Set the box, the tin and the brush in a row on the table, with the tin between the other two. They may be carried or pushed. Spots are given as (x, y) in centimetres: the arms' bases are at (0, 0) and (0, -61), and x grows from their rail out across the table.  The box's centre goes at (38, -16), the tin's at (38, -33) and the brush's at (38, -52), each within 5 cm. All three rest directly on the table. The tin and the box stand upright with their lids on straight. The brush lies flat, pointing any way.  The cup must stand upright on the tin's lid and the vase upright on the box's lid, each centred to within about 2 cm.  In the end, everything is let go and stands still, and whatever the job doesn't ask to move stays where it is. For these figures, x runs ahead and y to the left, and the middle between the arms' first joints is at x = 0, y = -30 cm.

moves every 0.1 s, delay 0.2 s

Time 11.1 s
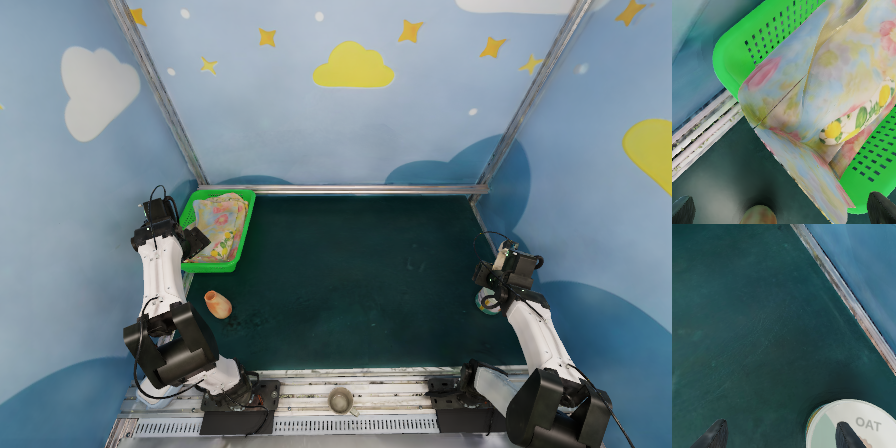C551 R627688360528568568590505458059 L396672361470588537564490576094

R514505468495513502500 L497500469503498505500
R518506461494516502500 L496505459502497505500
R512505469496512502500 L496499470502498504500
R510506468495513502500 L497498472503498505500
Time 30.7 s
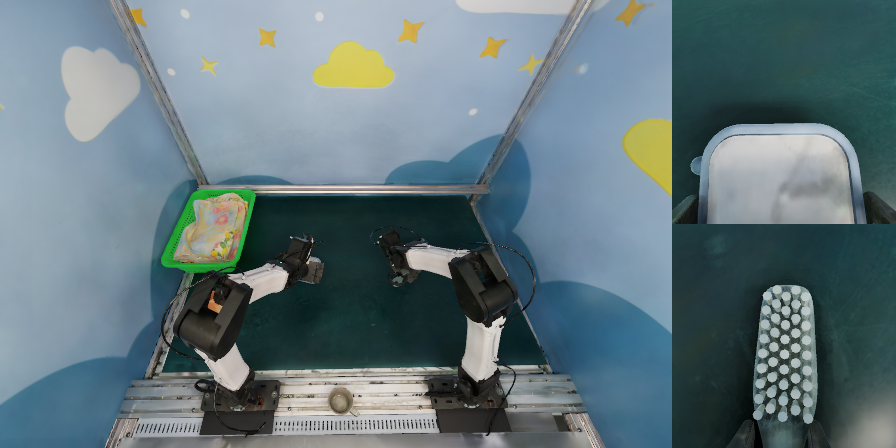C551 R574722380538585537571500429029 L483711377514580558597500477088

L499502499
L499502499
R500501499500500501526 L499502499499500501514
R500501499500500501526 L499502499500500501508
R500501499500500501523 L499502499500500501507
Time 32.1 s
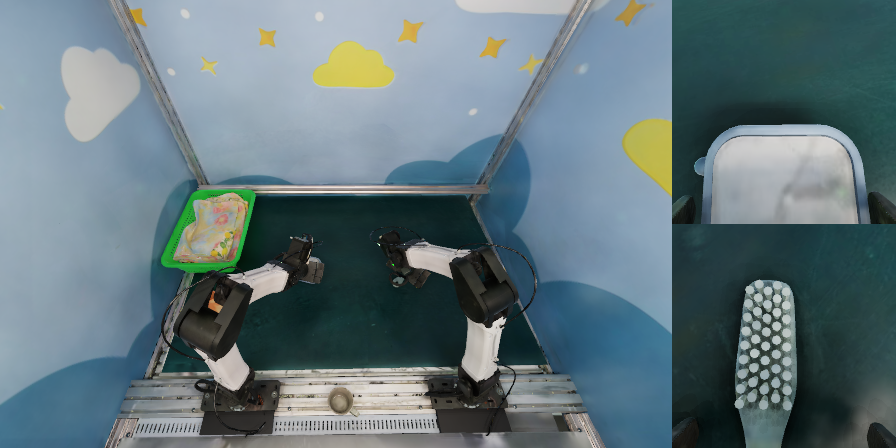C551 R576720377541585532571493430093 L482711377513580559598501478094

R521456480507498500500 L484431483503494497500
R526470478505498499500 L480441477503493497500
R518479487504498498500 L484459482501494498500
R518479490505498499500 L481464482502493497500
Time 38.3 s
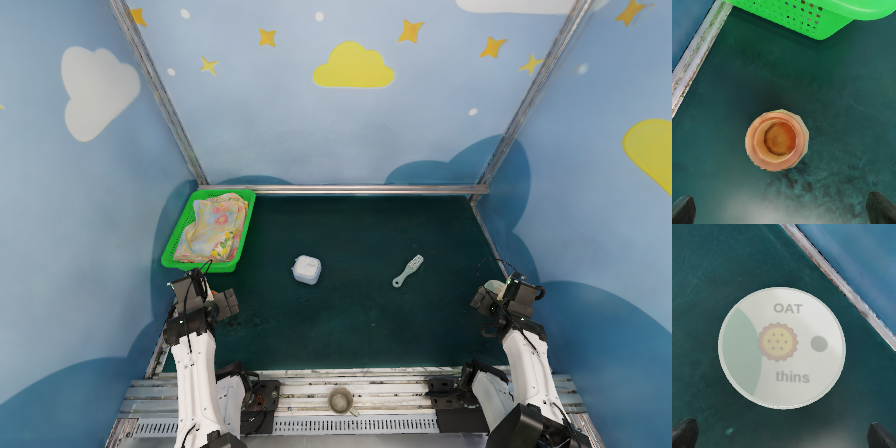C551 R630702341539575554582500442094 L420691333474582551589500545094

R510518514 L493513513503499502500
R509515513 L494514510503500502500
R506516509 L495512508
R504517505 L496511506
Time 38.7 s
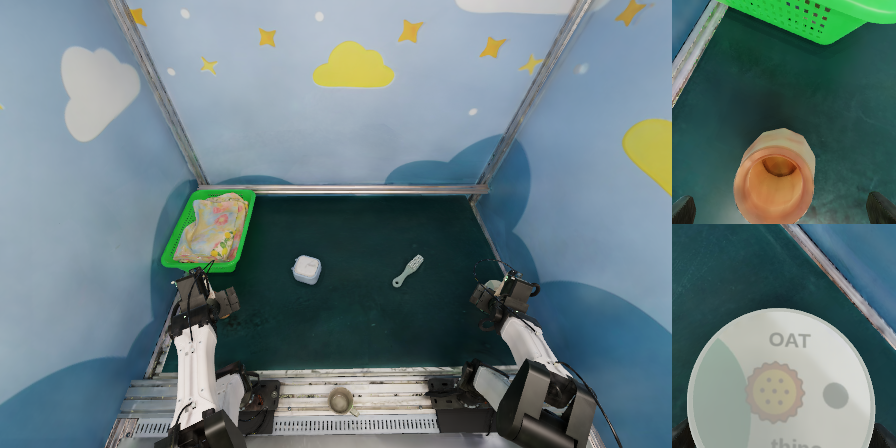C551 R634708347539574555582500443094 L418696337474582552589500545094

R503516502 L497510506
R502515500 L497510504
R501516499 L498511504
R501517498 L498512503
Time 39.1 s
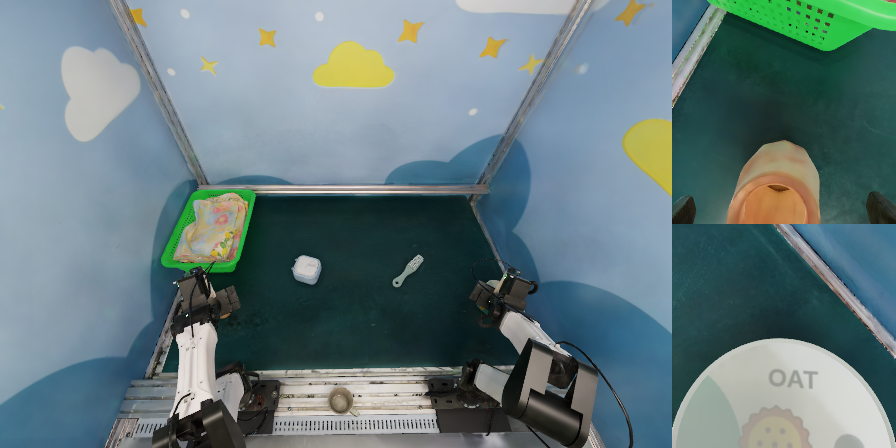C551 R636710351539573556582500443094 L417698339473580553589500545094

R500517497497500502500 L498512503
R499515495497500502500 L498510501
R498513494 L499507500
R498511494 L500506499
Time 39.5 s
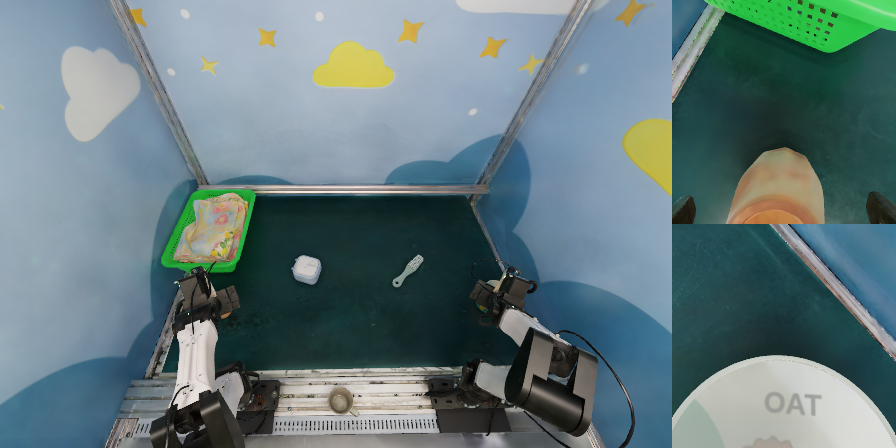C551 R637712352539572557582500443094 L416700341473580553589500545094

R498511493 L501506499
R497511493497500501500 L501507498
R497511493497500501500 L501507498
R497511493497500501500 L500506498
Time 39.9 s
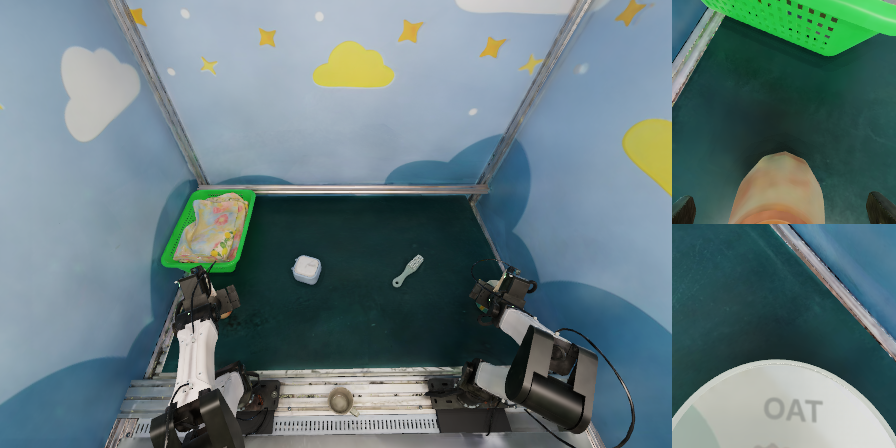C551 R637712353539572557582500443094 L416700341473580554589500545094

R498508494 L500503499
R499504497
hold
hold
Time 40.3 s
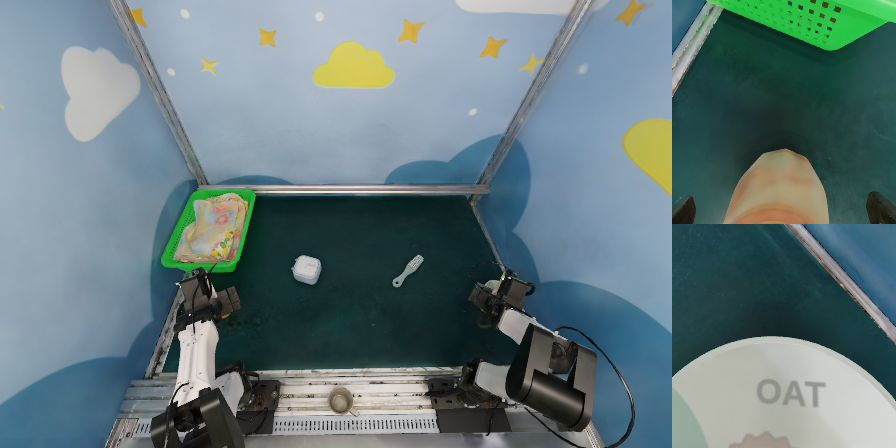C551 R637715351539574555582500443094 L416702341473580554589500545094

hold
R500500499500500500460 L500500499499500500460
R500500500500500500460 L500500499499500500460
R500500500500500500460 L500500500499500500460
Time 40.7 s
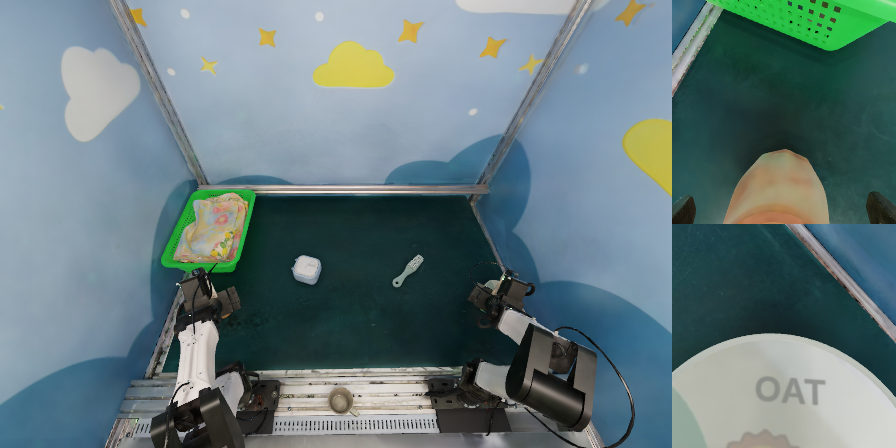C551 R636715351538574555582500443086 L416702341473580554589500545085

R500500499500500500460 L500500499499499500460
R500500500500500500460 L500500500499500500460
L500500500500499499460
L500500500500499499460
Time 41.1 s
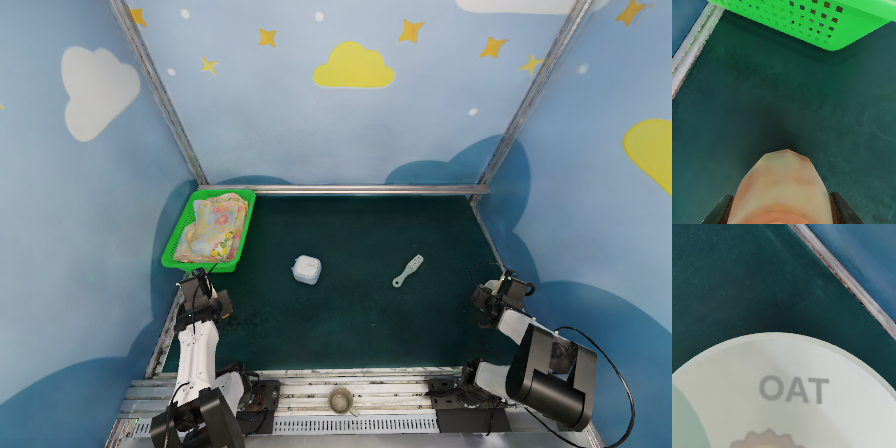C551 R636715351538574556582500443080 L416702341473580553589500545051

R500493499 L500491497
R500486500 L500482494
R500471500 L501461488
R501456502 L501442486
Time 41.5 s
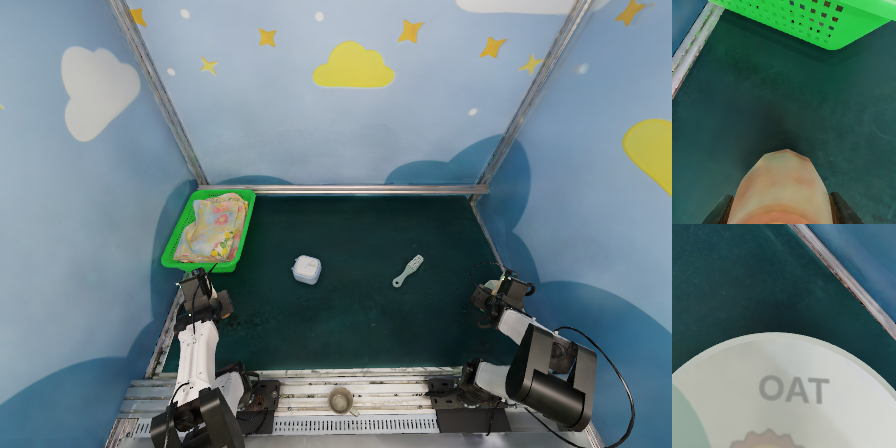C551 R636715351538574555582500443080 L416702340473581553589500545051

R504458506 L500448491503501502490
R504469507503500499490 L502470494502502501490
R502486503 L505494495
R500492502 L504500496
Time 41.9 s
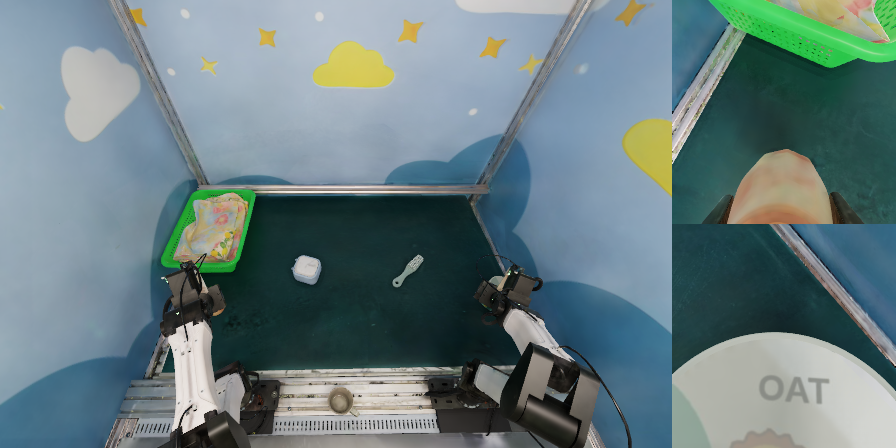C551 R636707350538574555582500443080 L415688337471580553588501547051

R502489505 L502496501
R503487508503500498490 L500494503503501500490
R504486508504500498490 L500493504504501501490
R504487508504500498490 L499493504503501501490
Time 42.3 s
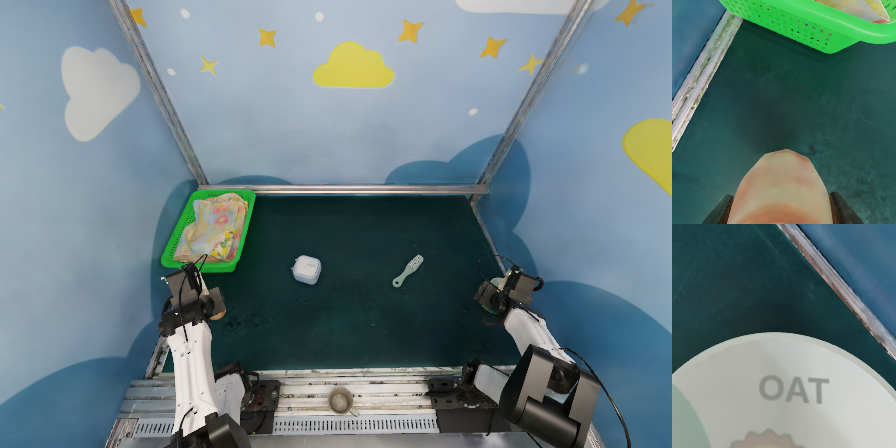C551 R636707349537577552582500443080 L416689335473582550589501546051

R502492505503500499490 L499493504503501501490
R501496503 L499494503
R500497502 L498494503
R500497502 L498495503
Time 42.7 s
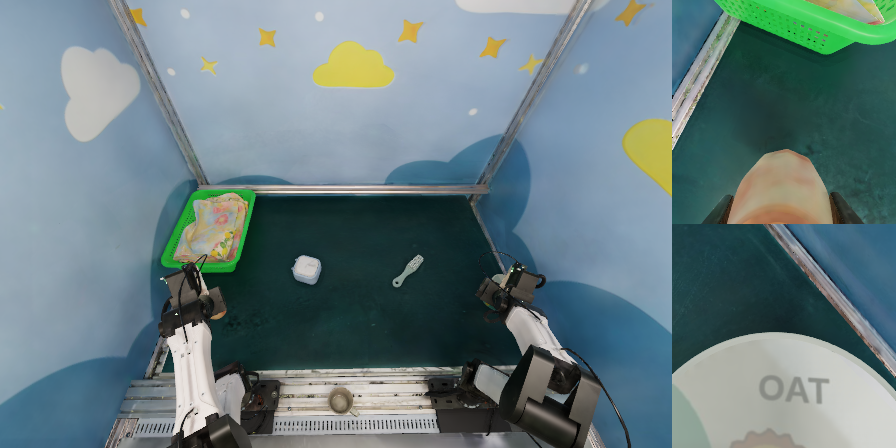C551 R636705350538575554582500443080 L416688335474582551589500545051

R500497502 L498496503
R501498501 L499497502
hold
hold
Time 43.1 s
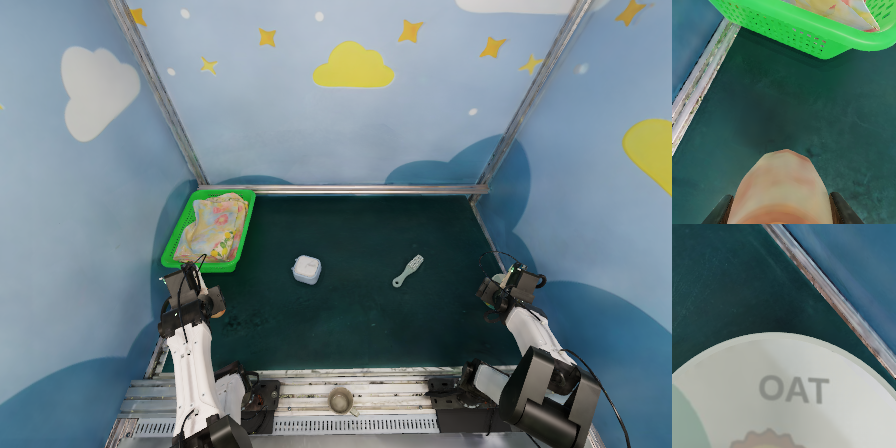C551 R637704350538575554582500443080 L416687336473581553589500545051

hold
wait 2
R485502504500497499490 L509501506500501500490
R471503508500495499490 L518502511500502500490
R459505511500494500490 L525502516500503500490
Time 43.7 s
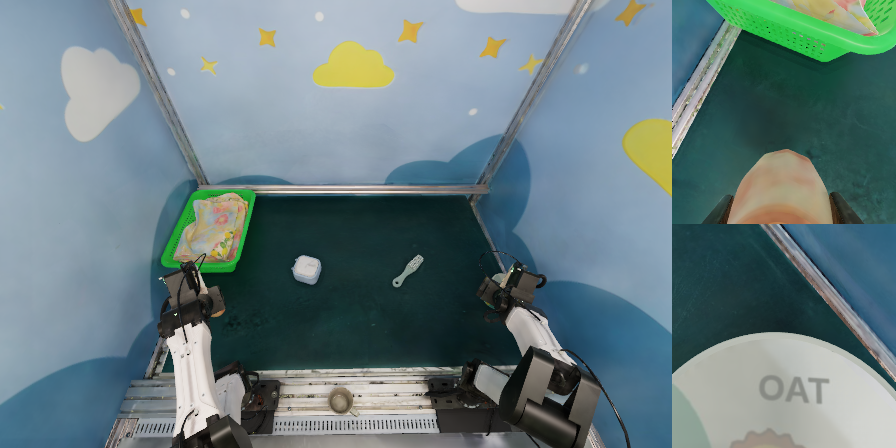C551 R637704351538574555582500443080 L416687336473580553589500545051

R469509504499497501490 L516503511
R472513498497499501490 L512503510499498500490
R470514497496499500490 L513501511499498501490
R462514499496497500490 L519499515499500501490
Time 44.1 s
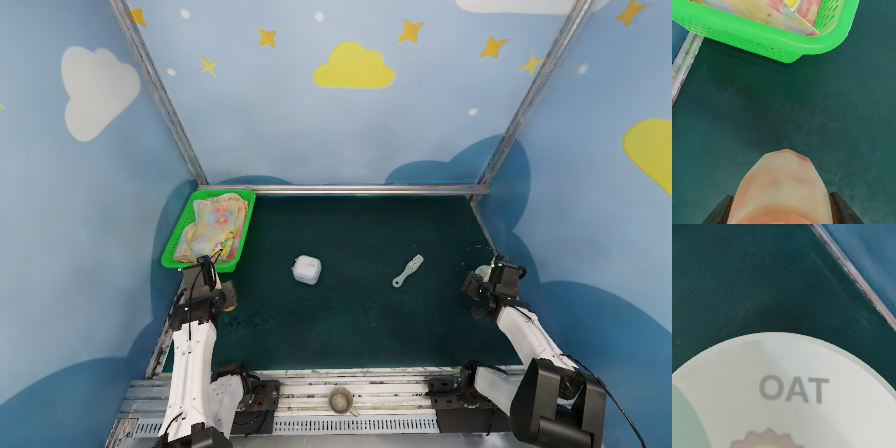C551 R625702357532572562588502452080 L424687341478580556593499538051

R472515496495498500490 L514499512
R475514494495499500490 L512498512500499501490
R473514495494498499490 L513498512500500501490
R465514498494496499490 L519498515499501501490
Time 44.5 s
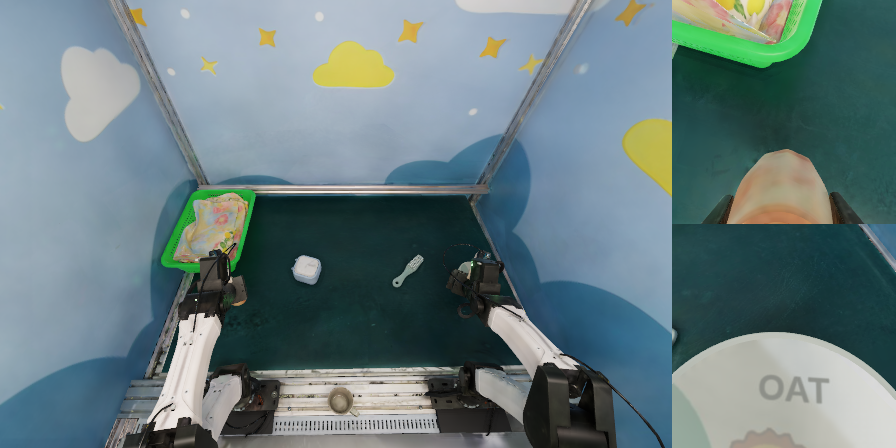C551 R612701360527571565591503459080 L431686345481580556594499533051

R474513497494497499490 L514499512
R477509500495498498490 L513498512500500501490
R474505503496497497490 L514498512500501502490
R466504506497495497490 L519497515499502502490
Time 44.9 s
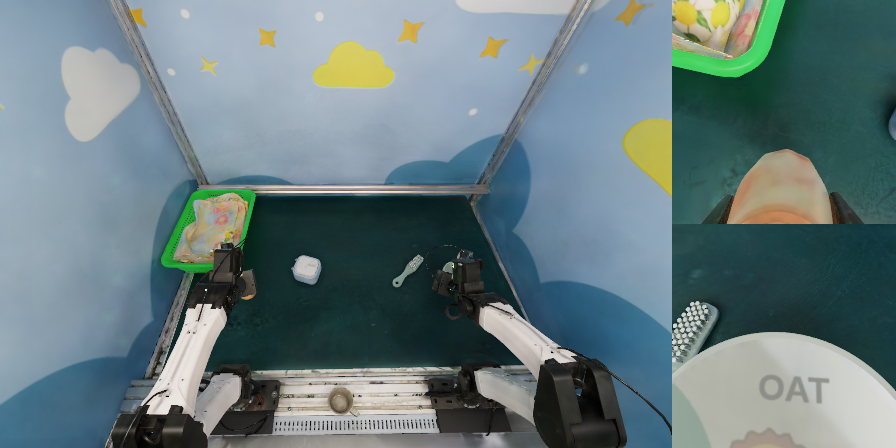C551 R601703361521572566594503467080 L438685350484580557596499528051

R475505502496496498490 L515498512
R478506502497497497490 L513498512500501502490
R475505503497496497490 L514498511500502502490
R467505505496493496490 L520497514499504502490
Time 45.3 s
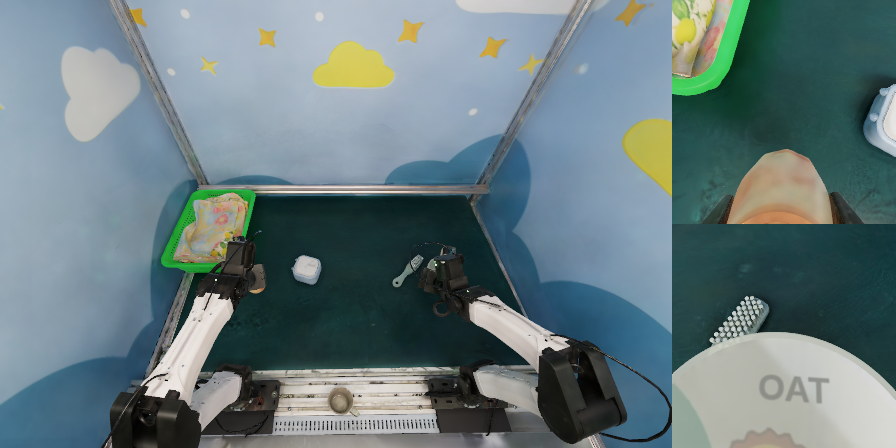C551 R589702365514572567597503476080 L444683354487580558597499523051

R475505504497495497490 L515498512
R477505504497496497490 L514498512499502502490
R475506504497496496490 L515499512499502502490
R465505507497493496490 L520498514499503502490
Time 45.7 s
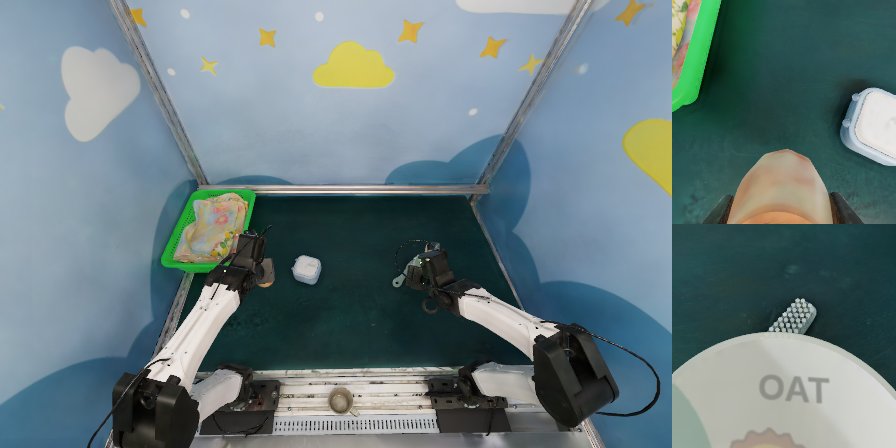C551 R578701367508573568599503486080 L451682358491580559599499517051

R475505504498495496490 L515500511499502502490
R477505504498495496490 L515500511499502502490
R475506505498495496490 L516500512499502503490
R466506509498493496490 L521499514499503503490
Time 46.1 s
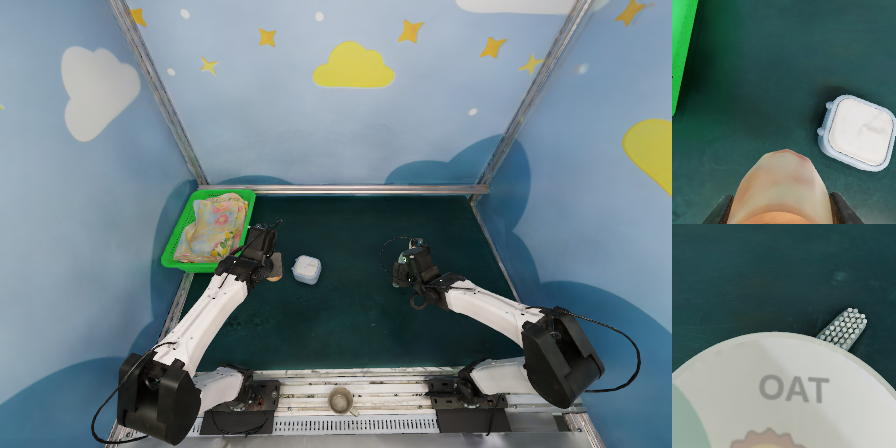C551 R566701370501573568600503495080 L458680363495580560599499511051

R474506506498495496490 L515501510499502502490
R475507506498495496490 L514501510499502502490
R473508506498494496490 L516502512499502502490
R465508508498492496490 L523501515498503502490
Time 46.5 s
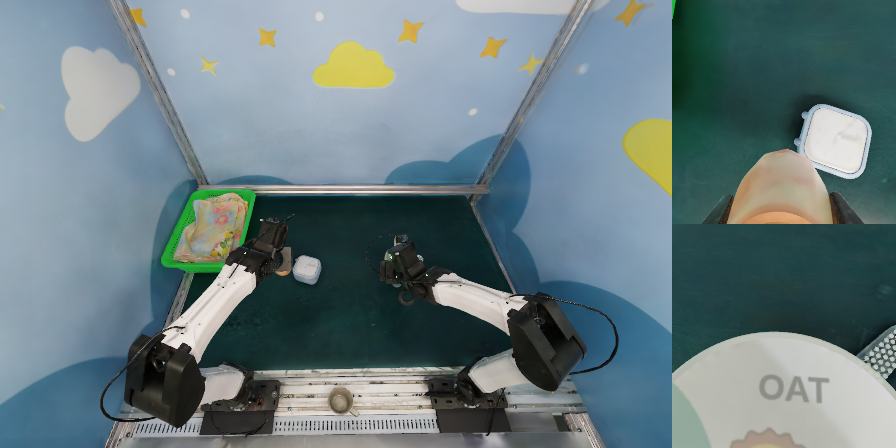C551 R555700373496573568600503503080 L464678367498580560600499505051

R473509504498494496490 L517503511498502503490
R472510505498494496490 L517505510499502503490
R470512506498494496490 L517507510499502503490
R462514508498492495490 L522507513499502503490
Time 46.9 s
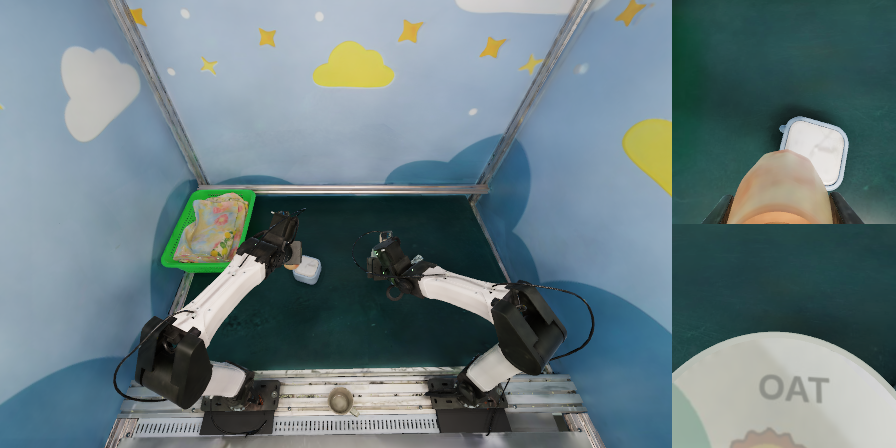C551 R544700376491573568599503510080 L471677371501580560600499500051

R472514504498494495490 L516506511
R476520503498495495490 L513512510499500502490
R480525502498496496490 L509517508
R479528503498497496490 L510520508499499502490
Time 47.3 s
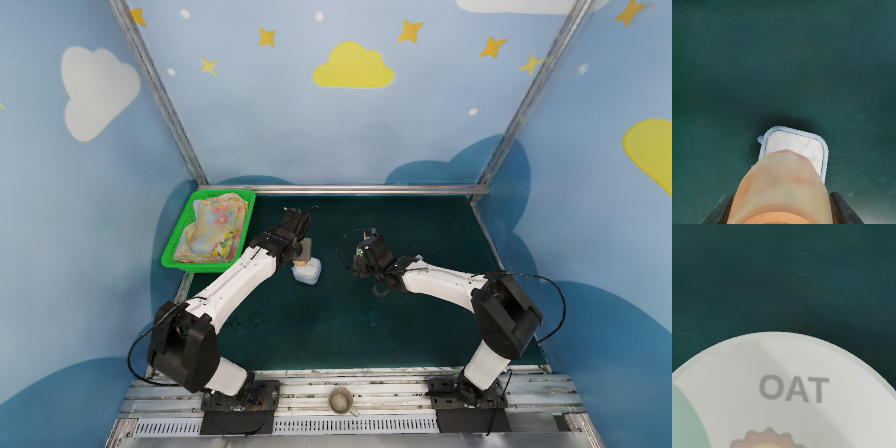C551 R532701379487572568599503517080 L478678375504580560600499495051

R481527502498497496490 L510520507
R486520502499498496490 L506516505
R493518501500499497490 L502517503500498503490
R498519500500499497490 L498520501499498503490
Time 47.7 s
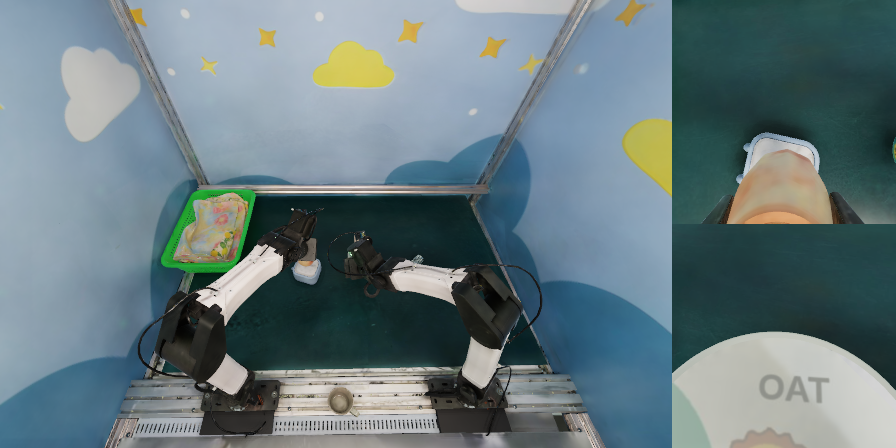C551 R526706381485574566598502520080 L482681377505580560600499493051

R501521498499500496490 L496523499498498503490
R503524496498500496490 L495526497497498504490
R505523495498500495490 L495524496497498504490
R506524494498500495490 L495523497497498504490
